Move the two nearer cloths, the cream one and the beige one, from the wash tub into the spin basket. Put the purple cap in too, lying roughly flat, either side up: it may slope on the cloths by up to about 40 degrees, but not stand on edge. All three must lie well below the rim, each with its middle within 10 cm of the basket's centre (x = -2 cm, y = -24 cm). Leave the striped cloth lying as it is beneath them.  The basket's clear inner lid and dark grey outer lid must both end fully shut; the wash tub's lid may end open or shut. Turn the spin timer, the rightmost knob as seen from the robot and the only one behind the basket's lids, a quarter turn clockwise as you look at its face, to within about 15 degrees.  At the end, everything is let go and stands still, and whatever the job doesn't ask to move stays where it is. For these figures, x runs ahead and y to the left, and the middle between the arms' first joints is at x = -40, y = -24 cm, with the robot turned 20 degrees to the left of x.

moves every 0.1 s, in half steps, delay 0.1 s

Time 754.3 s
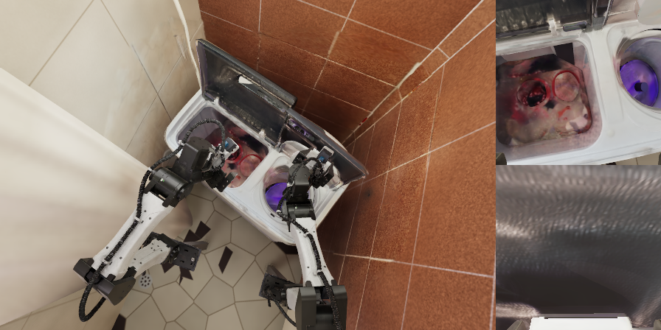C574 R563698314560531574577501437080 L484692307549577541565499424094

R500522510496498499495
R499522508496500499495
R499522506494500499495
R499516504496500499495
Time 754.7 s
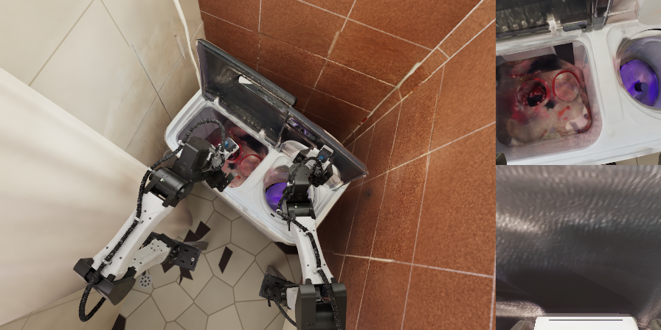C574 R563698316560531574578501437075 L484692307549577541565499424094

R498516500496500499495
R500516498496500499495
R499516496494500501495
R499516496494500501495
